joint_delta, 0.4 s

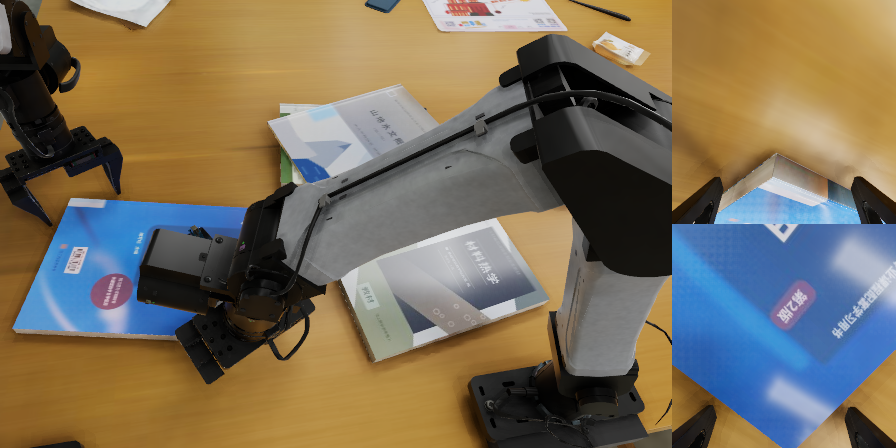R joints 74 112 67 -35 11 43, 136 45 16, 23 12 -97, 49 -87 0, 95. L joints -5 126 91 -65 7 -34, 365 255 18, -18 -11 -98, 49 -87 1, 95. Camera -112 28 567, 58 -18 -80, -18 -98 9

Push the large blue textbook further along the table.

R485519530495498486500 L488479465515502489500
